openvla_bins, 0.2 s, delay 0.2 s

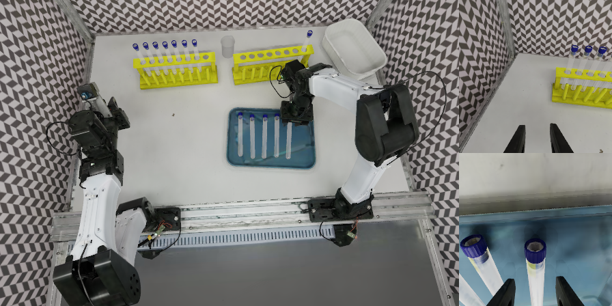R 215 -104 875, -3 41 91, 99 11 -2, 39. L -345 -145 713, -23 -77 59, 97 -23 7, 25. Camera 836, 0 -30 -95

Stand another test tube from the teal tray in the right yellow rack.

128 128 128 127 129 129 111 128 128 128 128 128 128 69
